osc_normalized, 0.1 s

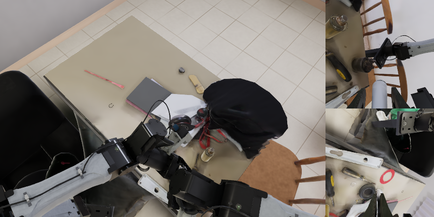R 78 14 184, 6 50 -86, 5 86 50, 6. L 150 -27 194, -14 -84 -52, -46 -41 79, 37. Camera 25 44 847, 44 2 -90, 8 -100 2

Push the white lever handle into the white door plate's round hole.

[0.000, 0.000, 0.000, 0.000, 0.000, 0.000, 1.00, -0.003, 0.002, 0.008, 0.000, 0.000, 0.000, 0.23]
